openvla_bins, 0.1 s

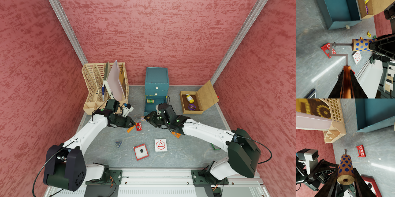R -6 135 719, -73 8 68, 58 61 54, 31. L -95 168 713, 68 36 64, 71 -10 -69, 16. Camera 799, 1 -63 -78

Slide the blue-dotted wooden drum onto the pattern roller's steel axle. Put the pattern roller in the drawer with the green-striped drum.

127 128 130 128 128 128 0 128 128 128 128 128 128 0
